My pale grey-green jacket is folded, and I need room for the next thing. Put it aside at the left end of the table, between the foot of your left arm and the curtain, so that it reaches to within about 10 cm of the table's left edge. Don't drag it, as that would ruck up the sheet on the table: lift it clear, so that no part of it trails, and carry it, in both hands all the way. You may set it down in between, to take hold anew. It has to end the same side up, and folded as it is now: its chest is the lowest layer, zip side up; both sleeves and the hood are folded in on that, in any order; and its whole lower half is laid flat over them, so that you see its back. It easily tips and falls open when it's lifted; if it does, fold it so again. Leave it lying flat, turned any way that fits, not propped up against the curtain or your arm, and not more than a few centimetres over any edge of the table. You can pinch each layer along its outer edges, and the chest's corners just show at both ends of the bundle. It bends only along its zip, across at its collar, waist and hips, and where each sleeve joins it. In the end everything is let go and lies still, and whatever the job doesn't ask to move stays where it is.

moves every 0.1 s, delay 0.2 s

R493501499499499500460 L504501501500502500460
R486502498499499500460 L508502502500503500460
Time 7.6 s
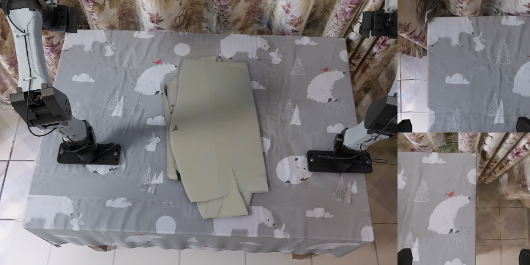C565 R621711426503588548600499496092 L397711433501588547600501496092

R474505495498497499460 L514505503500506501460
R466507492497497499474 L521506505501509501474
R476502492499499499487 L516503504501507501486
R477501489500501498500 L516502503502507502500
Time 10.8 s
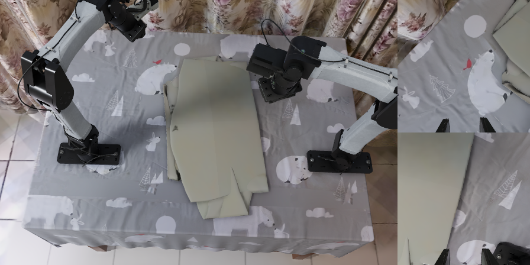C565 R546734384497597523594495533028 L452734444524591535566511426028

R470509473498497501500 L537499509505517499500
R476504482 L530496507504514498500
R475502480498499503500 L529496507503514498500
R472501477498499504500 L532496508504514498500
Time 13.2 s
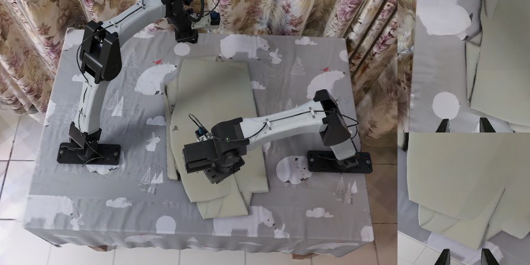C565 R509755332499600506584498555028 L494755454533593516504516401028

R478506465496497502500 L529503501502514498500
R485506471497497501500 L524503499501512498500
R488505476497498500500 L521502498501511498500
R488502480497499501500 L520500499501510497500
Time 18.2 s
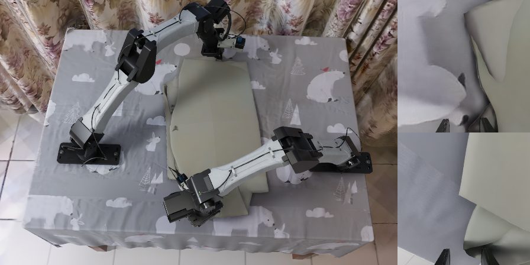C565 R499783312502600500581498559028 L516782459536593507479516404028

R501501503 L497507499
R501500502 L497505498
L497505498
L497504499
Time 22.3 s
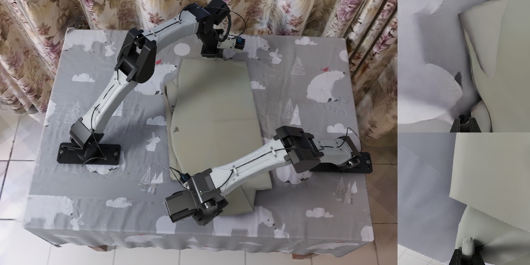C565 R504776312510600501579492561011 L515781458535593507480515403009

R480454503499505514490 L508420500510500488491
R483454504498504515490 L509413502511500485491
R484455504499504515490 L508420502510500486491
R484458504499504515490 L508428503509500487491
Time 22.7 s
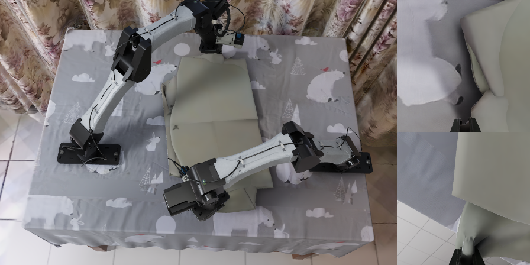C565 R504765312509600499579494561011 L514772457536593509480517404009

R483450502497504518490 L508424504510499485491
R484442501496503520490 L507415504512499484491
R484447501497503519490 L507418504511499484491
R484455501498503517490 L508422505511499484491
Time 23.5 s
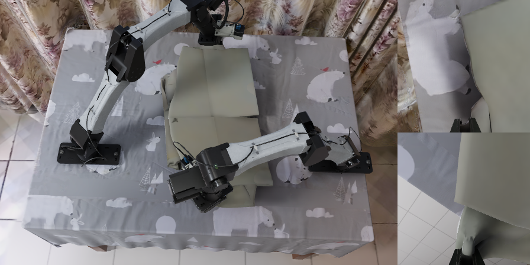C565 R503752314498600495580504559011 L514760456541590514480524405009

R486468501499502514490 L508433506509498485491
R486473501500502513490 L508434506509498485491
R486475501500502512490 L508434506509498485491
R486475501500502512490 L507435506509498485491
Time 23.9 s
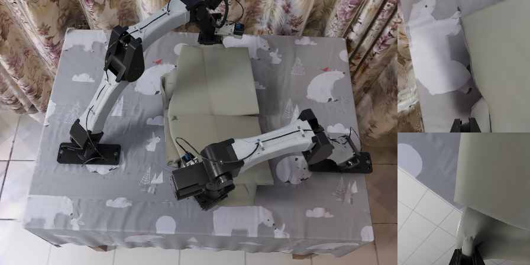C565 R502749314495600493580508559011 L514758456542590515480525405009

R487477501500501511490 L507438506508498486491
R489480500500500509490 L505449504506498489491
R493487500501499506490 L504466503504498492491
R496496500501497503490 L502484503501497496491
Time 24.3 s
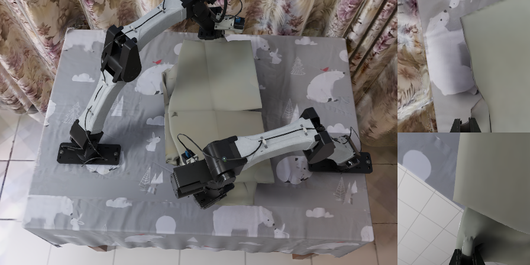C565 R500744314487599493582514556011 L516747457549585520481533407009

R498504500502497500490 L501497502499497498491
R500506500502497499490 L500504501498498500491
R501506500502497499490 L500505500497498500491
R501506500 L500505500
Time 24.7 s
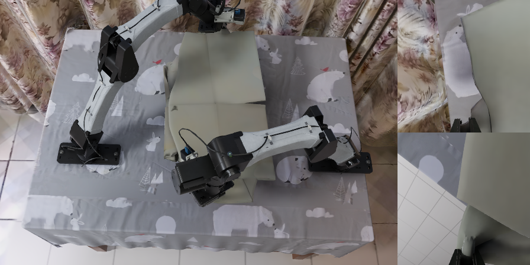C565 R499741314484598492581518556011 L517741457553582523483536408009

R501506501 L500505499
R503506500 L500505500
R503506499500500497490 L499506501
R503506498499500497490 L499505501
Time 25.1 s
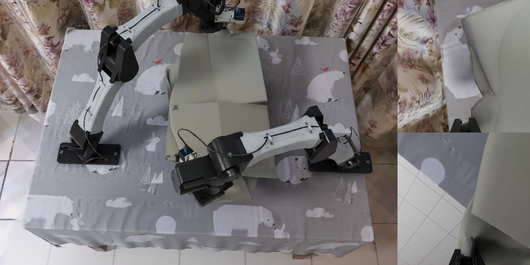C565 R498741314482598494580518557011 L517741457554582522484535408009

R503506498 L499505501
R502505498 L499505501
R502505498 L499505501
R501503498 L499505501
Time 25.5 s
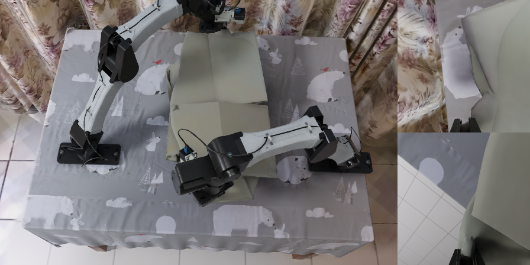C565 R499742314483598494580517557011 L517741457554582522485535407009

R501503498 L500505501
R501504498 L499505501
R501503498 L500504501
R501503498 L500504501
R501503498 L500504501
R500503499 L500504501
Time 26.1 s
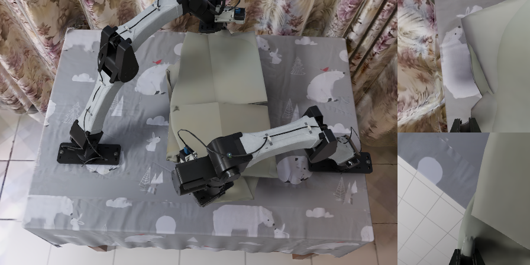C565 R499742314483598494580517558011 L517741456553582521485534407009

R500503499 L500504501
R500502499 L500504501
R500502499 L500504501
L500503501
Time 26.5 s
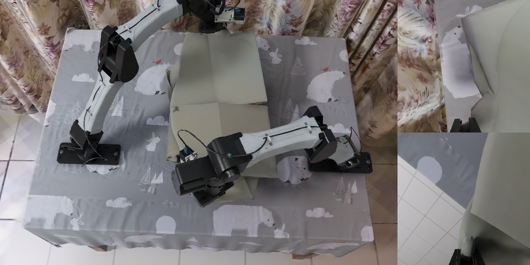C565 R499742314484598494580517558011 L517741456553582521485534407009

L500502501
hold
hold
hold
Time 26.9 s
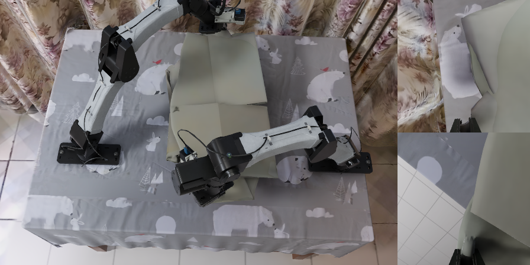C565 R499742314484598494580517558011 L517742456553582521485534407009

hold
hold
hold
hold
hold
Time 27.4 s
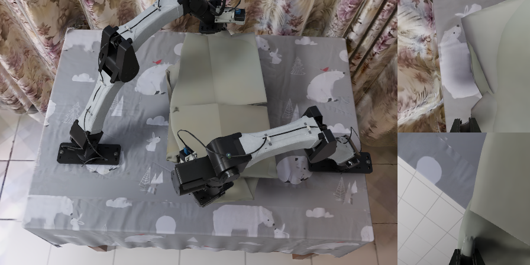C565 R499743314484599494580516558011 L517742456553582521484534407009

hold
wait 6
R503500498501498499490 L495500500499498502491
R505500497501497498490 L489500500498497503491
R510499495502494497490 L479500499495494505491
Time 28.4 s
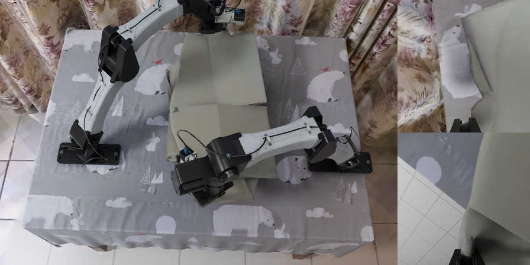C565 R499743314484599494580516557011 L517742456553582521484534407009

R513497493503491497490 L471499499493491506491
R517494493503488497490 L460496500492488508491
R520493494504487496490 L453491502492485508491
R515492496503490498490 L462487502495488505491
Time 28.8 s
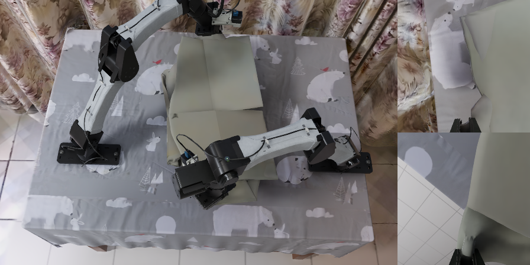C565 R503744313491600495576510564011 L511746455545588516487525404009

R516492498503489499490 L461482502496488504491
R518491499502488499490 L456479499496487505491
R521490500502488499490 L456478498497487504491
R522483502501487501490 L453477500500486502491
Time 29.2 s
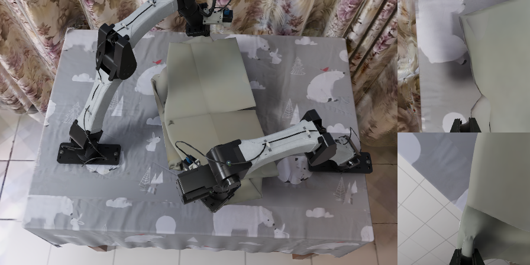C565 R508748313500600499568501573010 L499748454534593511497513401009

R525477504501486502490 L448479498502485501491
R522474503500488503490 L452481498503487501491
R522475506499488503490 L450482498503486501491
R524478509500487502490 L449485498503486500491
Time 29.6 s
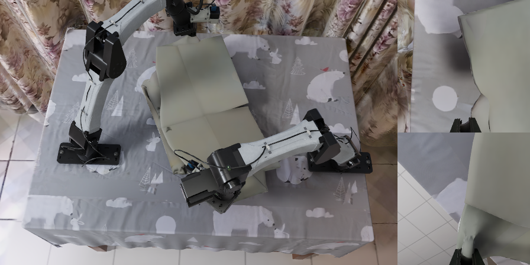C565 R513748315503600501559497580010 L488746454531594513509511401009

R522480509499488502490 L453488498503487501491
R520480512498488503490 L450488498503487501491
R520481516497488503490 L448488498503486502491
R519481515497489503490 L452489497503487502491
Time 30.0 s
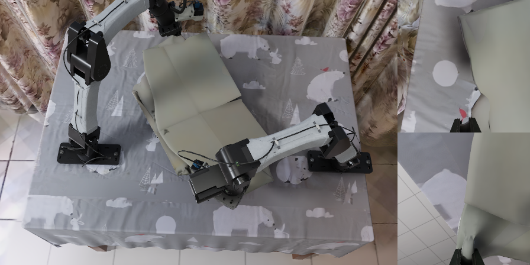C565 R519747318505600503549494587010 L477745453530594517521511403009

R519481518497488504490 L450489497504487502491
R520483521497487503490 L449491496504486502491
R518483519497488503490 L452492496503488502491
R517484522498488503491 L451492496503487502491
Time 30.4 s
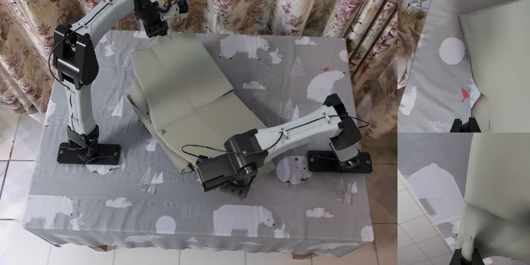C565 R523746325505600503538495593010 L464744453528594521533511406009

R518485525498487503491 L449493495503487502491
R517485523498488503491 L453494494502488503491
R516485526497487503491 L452494494502487503491
R516486529497487502491 L450495493502487503491
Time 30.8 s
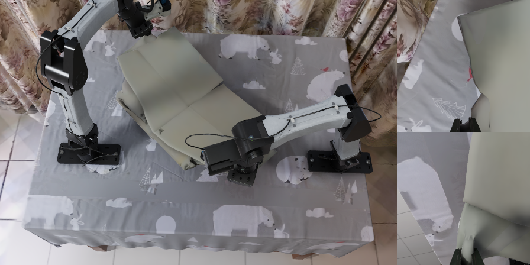C565 R527746334504600504526496596010 L451743453525594525545511411009

R514487526497488502491 L454497492502488503491
R513487528497487502491 L453496492502488503491
R513488531497486502491 L452497492502487503491
R513488528497487502491 L456497492501488503491
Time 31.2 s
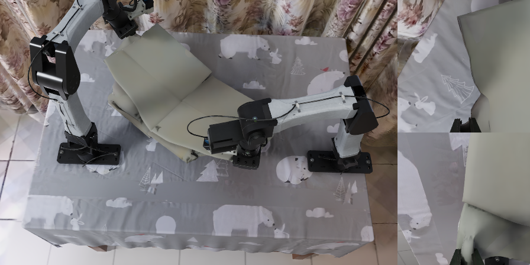C565 R528745344503600503515496599010 L440742452522594528555512418009

R512488530497487501491 L455498491501488503491
R511488532497486501491 L454498490501488503491
R510489530497486501491 L456499488501489503491
R509489531497486501491 L457498489501489503491
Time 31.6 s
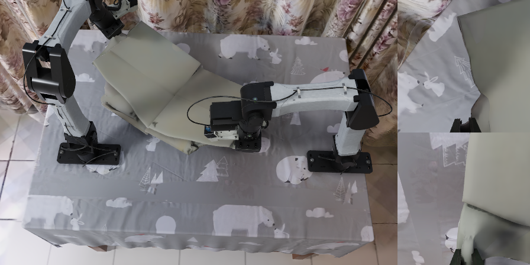C565 R529745356503600503503497600010 L427742452518594531566512426009

R507489532498486501491 L457498488501489503491
R505489533498487501491 L457499489500489503491
R501489534498486501491 L457499488500490503491
R498490535497486500491 L458500488500490503491
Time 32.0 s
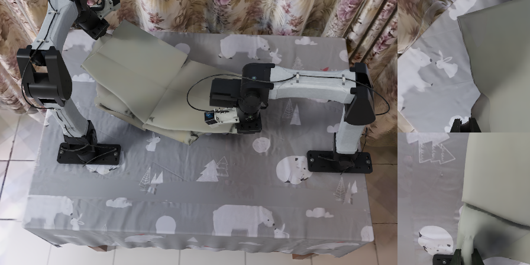C565 R529745369501600503491497600009 L415742452513593533575512435009

R497493536497486499491 L458500486500490502491
R496494536497486499491 L460501486500491502491
R495494535497486499491 L462501486500491502491
R495495535496487499491 L464502486500492502491
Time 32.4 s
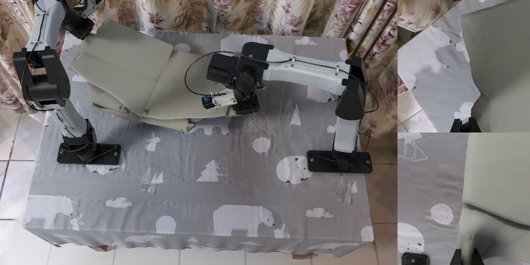C565 R526744384500600504479496598009 L402742451509593535583513445009

R499495524496490499491 L474501487500494502491
R498498523496490499491 L475504488500495502491
R496499525496490499491 L474507488500494502491
R493502531496489499491 L468510488499493502491
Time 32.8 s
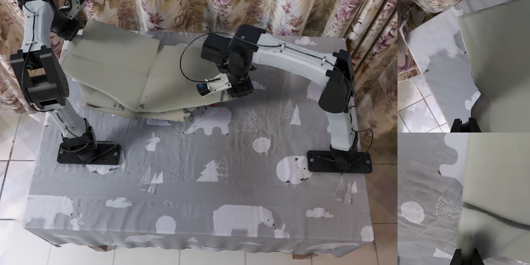C565 R522745396500600504468496595009 L393742450505593535587513453009

R497501520496492499491 L477508488499495501491
R498506516496492499491 L480516489498496501491
R498511517496493499491 L480525489498496501491
R499523512496494499491 L483536489498497501491
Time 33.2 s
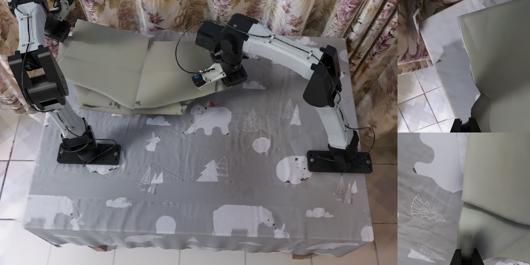C565 R518748406500600504460496592009 L385744449502593537591514460009

R502533505496496498491 L489544489497498501491
R509538494495497497491 L497550488496500500491
R512541489494498496491 L499552487495500499491
R513530489494499497491 L500545487495500499491
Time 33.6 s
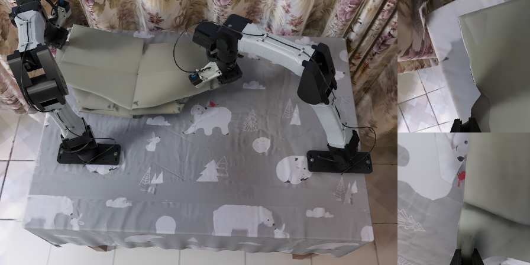C565 R515759412498600505457494590009 L380754450498592539592517464009

R513525489495499498491 L503544486494501497491
R511522490496500499491 L506542487495501496491
R512521490496500498491 L507541487495502496491
R511510489496499498491 L509532487495502495491
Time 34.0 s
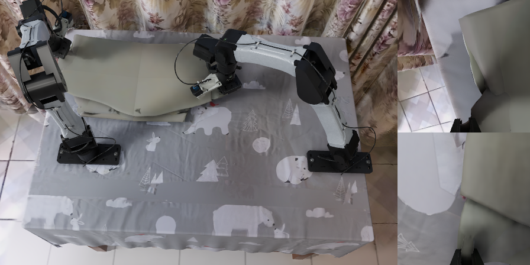C565 R517772412499600503457497590009 L377766450494592539592520465009

R511509489496499497491 L511528486496502494491
R510509490497498497491 L512526487496502494491
R511511490497498497491 L512527487496502494491
R511511489497498496491 L513526487496502494491
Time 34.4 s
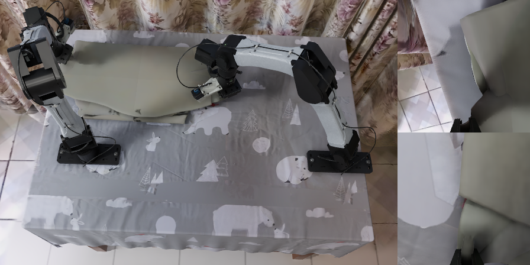C565 R517777412498600503457497590009 L376773450493592538591521465009

R511509489497498496491 L513523486496502494491
R511509489497498496491 L513522486495502494491
R511510489497498496491 L513522486495502493491
R511510489497498495491 L513523486496502494491
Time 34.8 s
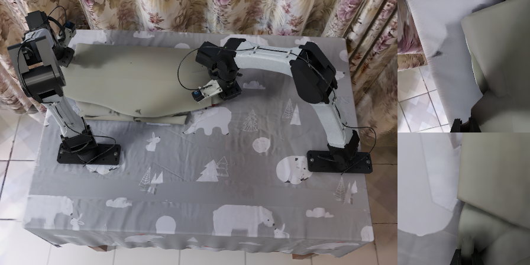C565 R517780412497600503458496590009 L376775450493592539591521465009

R511509489496498495491 L514521486496502494491
R511508489496498495491 L514517486496502494491
R511508489496498495491 L514515486496502493491
R511507489497498495491 L514515486496502493491
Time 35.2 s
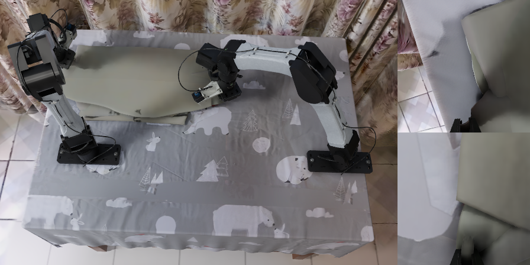C565 R517781412497600503458496591009 L376778450493592538591521465009

R511507489497498495491 L514514486496502493491
R511506489496498495491 L514514486496502493491
R509504492497498496491 L513512487496502494491
R507503494498498496491 L512510489496502495491
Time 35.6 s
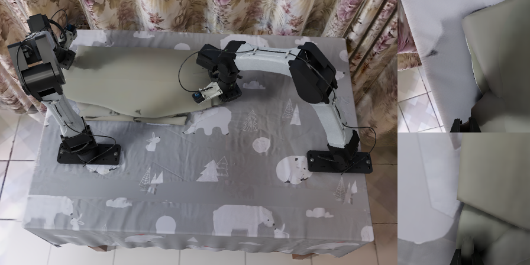C565 R518782410498600501458498591009 L376779449495592538592520465009

R504502497500498497491 L509507492497502496491
R502501498 L506505494498501498491
R501501499 L505503496
L504502497
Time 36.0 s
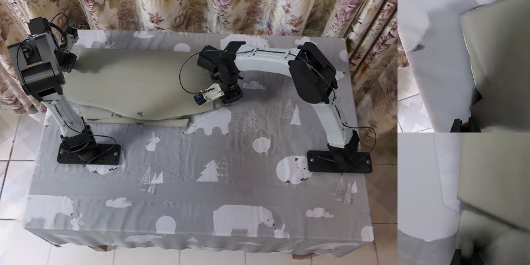C565 R519782409500600499457500590009 L377781447497593537592517465009

L503501498
L502501499
L502500499
L502500500
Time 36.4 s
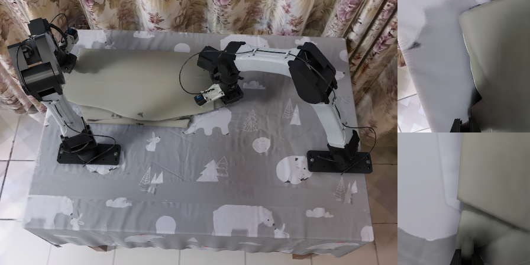C565 R519782409500600500457500590009 L378781447497593537592516465009

hold
hold
hold
hold
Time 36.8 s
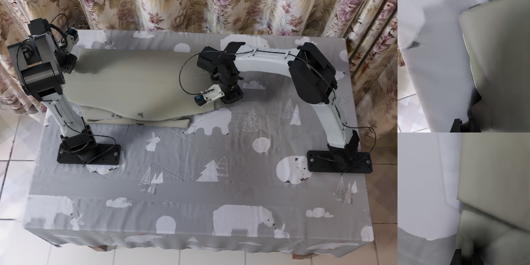C565 R519782409501600500457500590009 L378781447498593536592516465009

hold
hold
R499501500500500501521 L501500500500501500521
R499501500500500501521 L501500501500501500521
R501501500499502501515 L500499501500501500516
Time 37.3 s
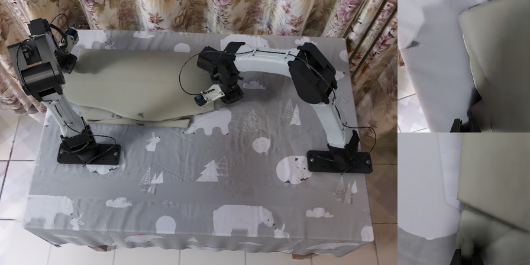C565 R519782409501600501454500589014 L378781447498593536592515465013

R504500508499508501500 L497499501
R504499508499510501500 L495499501
R504499507499510501500 L494499501
R502497505500508501500 L494498501
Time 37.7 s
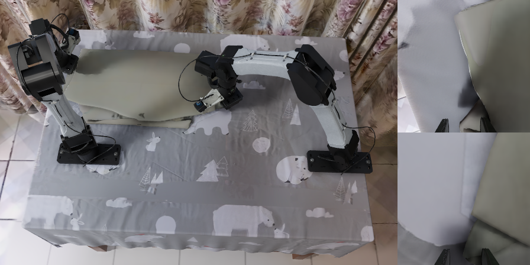C565 R519783407502600500449501586029 L380782446501593536593513464029

R500496502500506501500 L494496501
R499486500500503501500 L494486501
R499477500 L494477501
R496458502 L493458504502500503500
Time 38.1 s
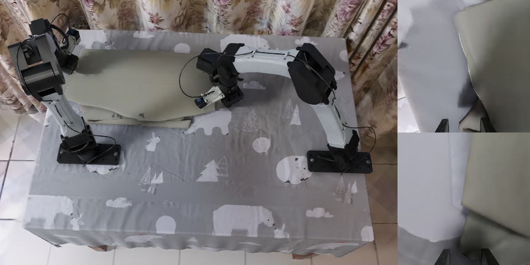C565 R520783408502600500454501589029 L380782446501594535593512464029

R491440506502501504500 L492441508504500504500
R489432507503501506500 L490429514508500505500
R486429509505501509500 L488426517510499506500
R489441507505502508500 L490440513508499506500
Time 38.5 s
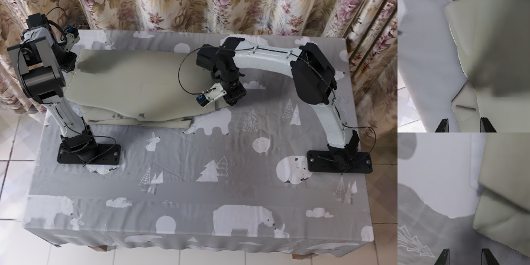C565 R521770407508600496454507588029 L381768444503596529593508463029

R490450507505502508500 L491453510507499505500
R492465505504501507500 L492469508505499504500
R493475505504501506500 L492477507505499504500
R496481503503501505500 L492481506505499504500
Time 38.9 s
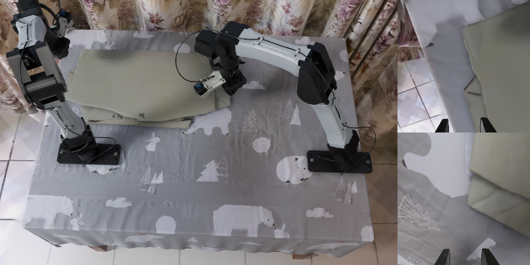C565 R520760408505600498454504589029 L380759445503595531593510463029

R496482503503501505500 L493483505505499504500
R496483503503501505500 L493483505505499504500
R496483503503501505500 L493483505505499504500
R496483503503501505500 L493485505504500504500
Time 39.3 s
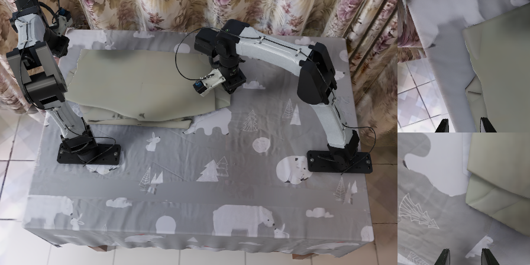C565 R520759408505600498454504589029 L380758446502595532593510463029

R497485502502501504500 L495490503503500503500
R499488501502501503500 L497496501
R499493501
R500498500
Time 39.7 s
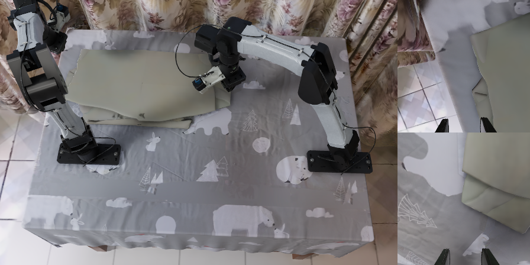C565 R519756409501600500455500589029 L379754447499594535592514464029

hold
R500502500
R501502500
R501502500
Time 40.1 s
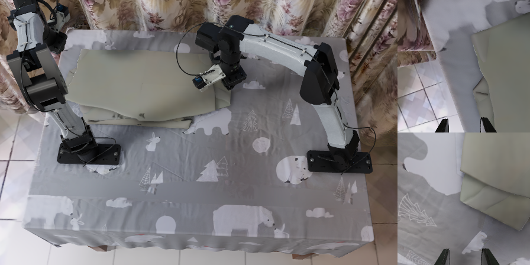C565 R519755409500600500455500589029 L379754447499594535592515464029

R501502500
R501502500
R501502500
R501502500
R501502500
R501502499
R501502499
R501502499
R501502499
R501502499
R501502499
R501502499
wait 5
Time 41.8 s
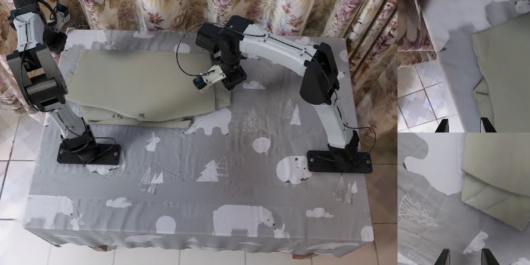C565 R519755409501600500455500589029 L379754447499594535592515464029

hold
hold
hold
hold
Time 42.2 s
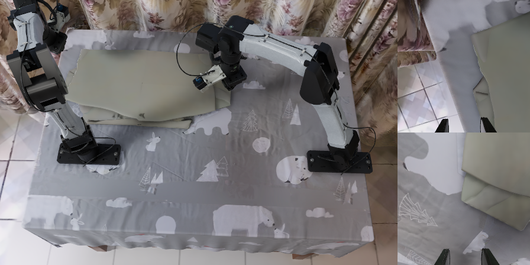C565 R519755409501600500455500589029 L379754447499594535592515464029

done
